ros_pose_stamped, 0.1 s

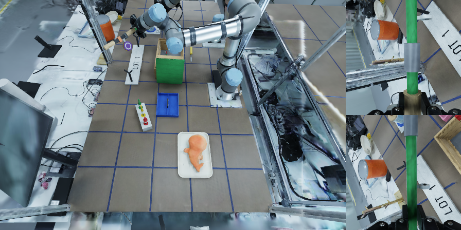R 559 32 442, 51 -48 -71, -56 44 -70, 12. L 697 192 431, 58 -52 -62, -49 38 -78, 24. Camera 455 1131 1014, -2 -48 -87, -100 -1 3
right_pose: {position: {x: 0.5593, y: 0.0325, z: 0.4419}, orientation: {x: -0.395, y: 0.836, z: -0.355, w: 0.140}}
right_gripper: {position: 0.0124}
left_pose: {position: {x: 0.6967, y: 0.1915, z: 0.4309}, orientation: {x: -0.383, y: 0.814, z: -0.402, w: 0.170}}
left_gripper: {position: 0.0240}

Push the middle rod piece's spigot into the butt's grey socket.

right_pose: {position: {x: 0.5593, y: 0.0328, z: 0.4418}, orientation: {x: -0.396, y: 0.835, z: -0.355, w: 0.141}}
right_gripper: {position: 0.0000}
left_pose: {position: {x: 0.6968, y: 0.1919, z: 0.4308}, orientation: {x: -0.383, y: 0.814, z: -0.401, w: 0.170}}
left_gripper: {position: 0.0000}
